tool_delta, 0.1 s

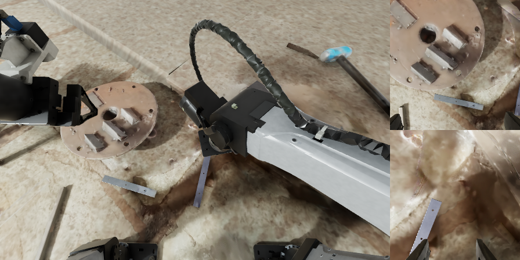R 66 418 192, 8 94 33, 98 -14 15, 46. L -242 241 179, 2 89 45, 100 -1 -3, 93. Camera 538, -1 87 49, 100 1 0

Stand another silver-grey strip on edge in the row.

R443458521500500536500 L500500500
